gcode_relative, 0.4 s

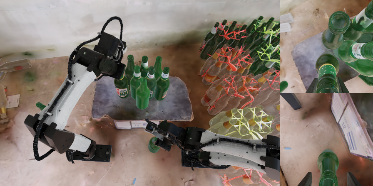R 82 -48 42, 17 49 -86, 94 -33 0, 52. L 319 145 259, 45 -18 -87, -38 -93 -1, 28. Camera -99 26 871, 45 2 -89, 6 -100 0

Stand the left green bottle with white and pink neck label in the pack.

T1 G91 G1 X-1.7 Y-2.4 Z-10.7 A-2.7 B0.8 C0.1 S52.3
T2 G91 G1 X3.0 Y-4.5 Z-3.3 A0.3 B0.2 C-0.5 S0.0
